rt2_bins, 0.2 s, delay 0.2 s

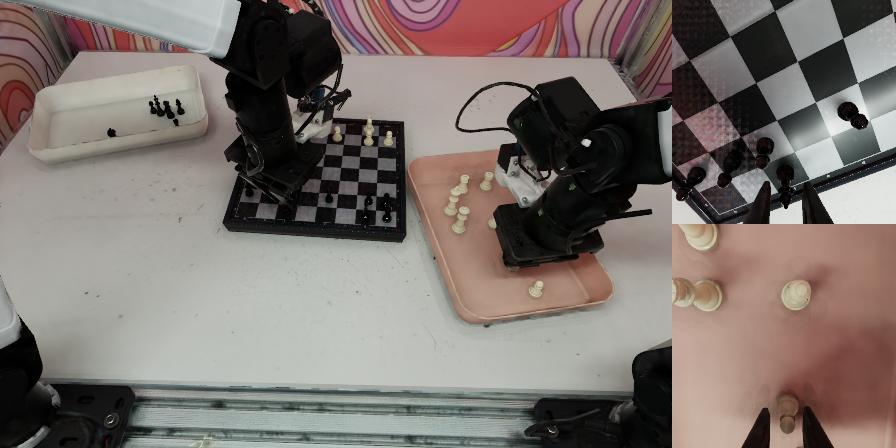R 208 -224 27, 26 5 -96, 19 -98 0, 20. L 281 72 50, 11 -6 -99, -49 -87 0, 18. Camera -141 -8 483, 66 2 -75, 3 -100 0

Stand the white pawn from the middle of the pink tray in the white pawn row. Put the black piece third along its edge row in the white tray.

0 128 128 128 128 128 128 202 128 128 128 128 128 128 206
